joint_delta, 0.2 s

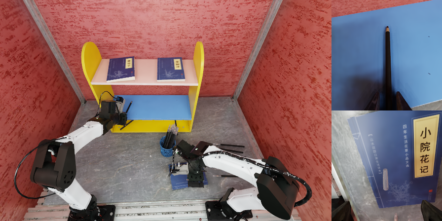R joints 46 77 46 -59 0 -40, 139 -161 70, 0 -1 -100, 100 -6 0, 93. L joints -12 96 64 -8 2 2, 461 204 156, 74 -19 -65, -25 -97 -1, 23. Camera -125 -22 855, 66 -2 -75, -3 -100 0

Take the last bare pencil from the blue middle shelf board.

R500500500500500500497 L500504502489502499496
